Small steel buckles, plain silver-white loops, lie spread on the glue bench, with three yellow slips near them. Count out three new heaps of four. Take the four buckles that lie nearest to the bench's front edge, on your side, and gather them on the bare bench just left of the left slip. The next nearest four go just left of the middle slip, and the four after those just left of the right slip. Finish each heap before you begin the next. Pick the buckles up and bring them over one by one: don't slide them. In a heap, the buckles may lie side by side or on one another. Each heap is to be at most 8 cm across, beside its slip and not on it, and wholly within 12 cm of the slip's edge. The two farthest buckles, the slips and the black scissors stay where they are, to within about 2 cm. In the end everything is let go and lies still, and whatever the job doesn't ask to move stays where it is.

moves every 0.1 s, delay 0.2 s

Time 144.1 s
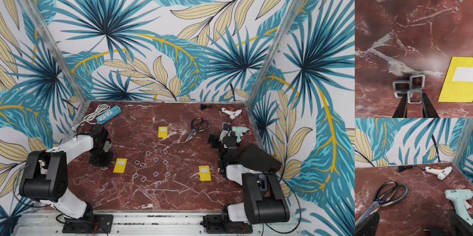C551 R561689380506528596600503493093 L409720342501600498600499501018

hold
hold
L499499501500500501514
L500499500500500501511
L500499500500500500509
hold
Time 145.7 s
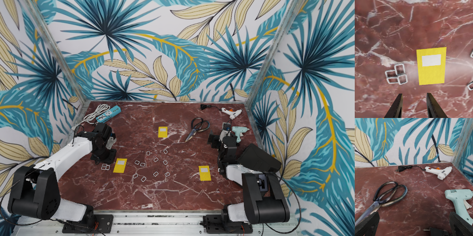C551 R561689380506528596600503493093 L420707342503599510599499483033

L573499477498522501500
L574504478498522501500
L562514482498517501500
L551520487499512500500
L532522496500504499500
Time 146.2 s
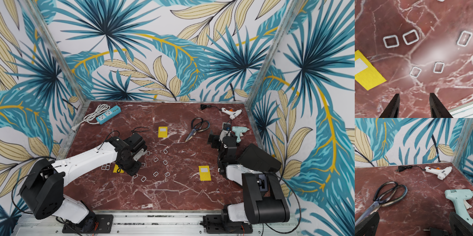C551 R561689380506528596600503493093 L454709329504600503581499442039

L521521502
L513515504502498498500
L508513502
L505509500
L505506499
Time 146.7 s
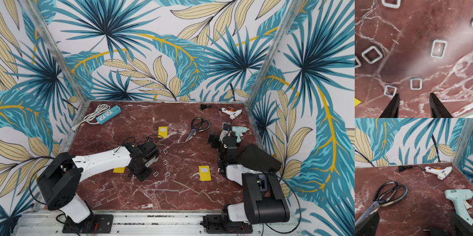C551 R561689380506528596600503493093 L461715329504600503579498438039

L504505499
L503505498
L503505498
L502505498
L502505497
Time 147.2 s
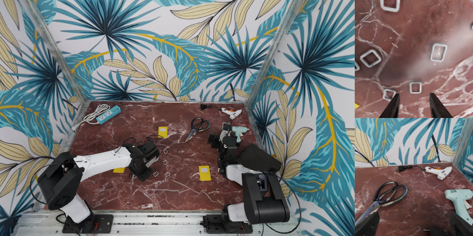C551 R561689380506528596600503493093 L461716329505600504579498438039

L502505497
L502505497
L502505497
L502505497
L502504498
L501503499
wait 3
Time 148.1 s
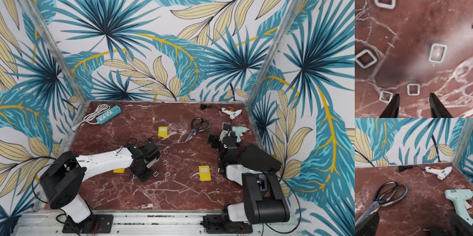C551 R561689380506528596600503493093 L462717329505600503579498439039

L499503500499501501500
L499506500498501502500
L499507499498502502500
L499507499498502502500
L499506500499501502500
L499506500498501502500
L498507499498501502500
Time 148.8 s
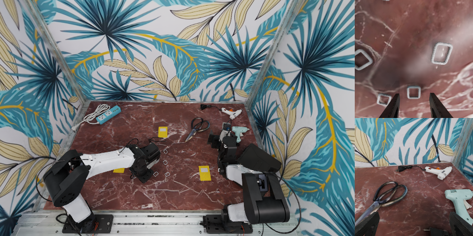C551 R561689380506528596600503493093 L461720328502600500579499439039

L498506499498502502500
L498505499
L498506499498501502500
L500500500500500500500
hold
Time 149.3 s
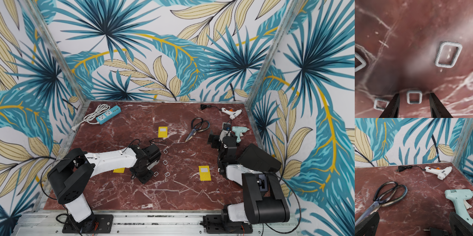C551 R561689380506528596600503493093 L461722327500600499579499439039

L500499500
hold
L500499500500500500461
L500499500500500500461
L500499500500500500483
L499499500500500500483
L500499500500500500483
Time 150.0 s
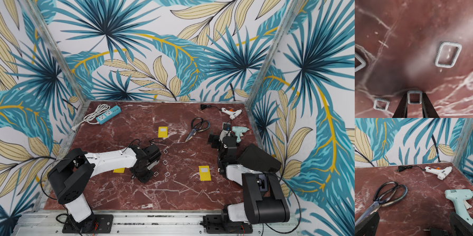C551 R561689380506528596600503493093 L461722327500600499579499439018

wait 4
L504483504505500495490
L508466508509500490490
L507451520511498489490
L504443531511496491490
L501456551509494494490
L496471566508493496490
L492488572507494497490
L492500573506496499490
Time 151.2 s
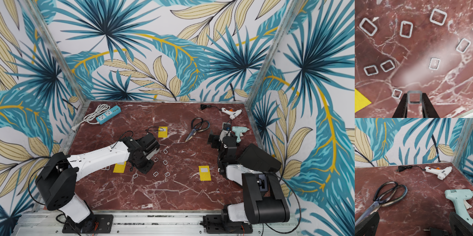C551 R561689380506528596600503493093 L464706339511599511583497444018

L495500574507497498490
L499496578509497496490
L500494581511497495490
L499494581511496495490
L499499580511496495490
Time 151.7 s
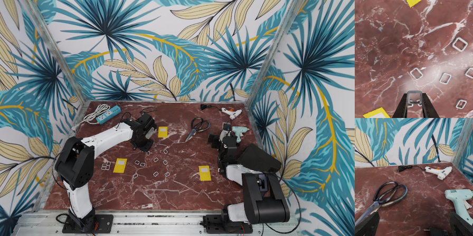C551 R561689380506528596600503493093 L460708367511598518589499454018

L498503579510496495490
L498514566508497496490
L499523554507498497490
L500526533505500498490
L502523522504502498490
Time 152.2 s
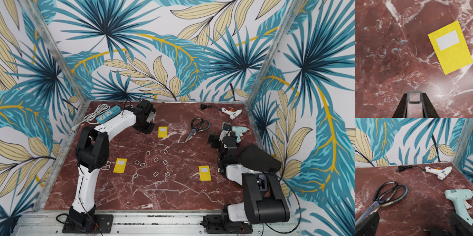C551 R561689380506528596600503493093 L459712395512595528592499462018

L502513516505502497490
L501507514505502497490
L500505511504502498490
L499503509503502499490
L498503507502502499490
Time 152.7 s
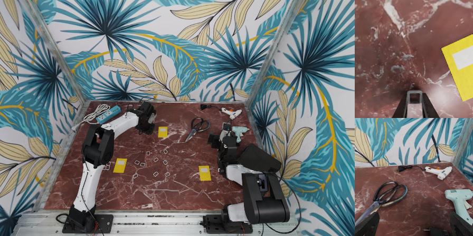C551 R561689380506528596600503493093 L459720400513595530593500462018

L498503506
L498504506
L498503505
L497503506
L497503506
L498503506
L497503506
L497503506
L498503506
L498503506
L498503506
L498503506
L498503506
L498502505
L499502504
L499502502
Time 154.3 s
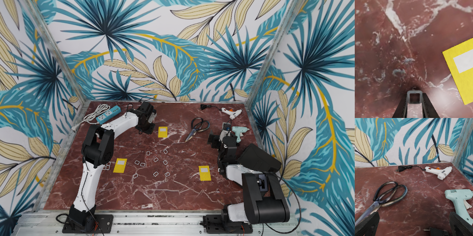C551 R561689380506528596600503493093 L459720402513594532592500461018

L500502500
L500502500
L500502500
L500502500
L501502500
L501502500
L500502500500500500514
L500502500500500500511
L500502500500500500509
